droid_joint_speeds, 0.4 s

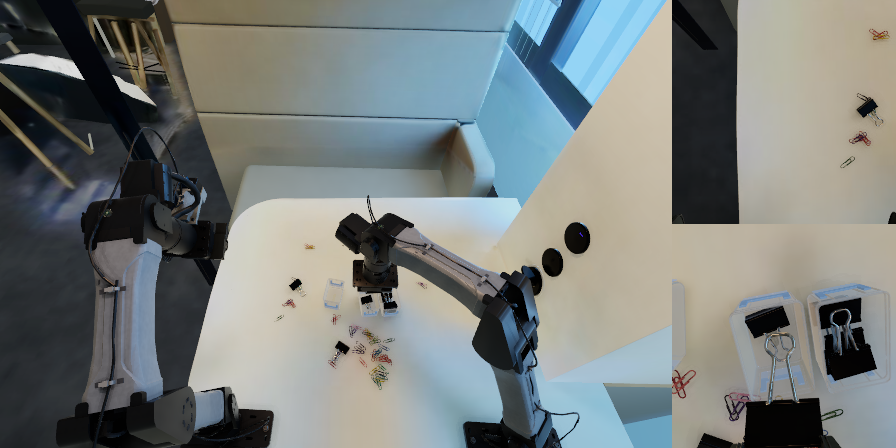R joints 48 123 114 -78 5 47, 297 -6 126, 9 -2 -100, 0 -100 2, 32. L joints 13 77 98 -84 6 10, 276 357 316, 47 0 -88, 2 -100 1, 92. Camera -87 72 846, 63 2 -78, 5 -100 1

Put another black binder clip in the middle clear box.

[-0.04, 0.07, 0.03, -0.02, -0.07, -0.16, 0.71, 0.00, 0.00, 0.00, 0.00, 0.00, 0.00, 0.00]
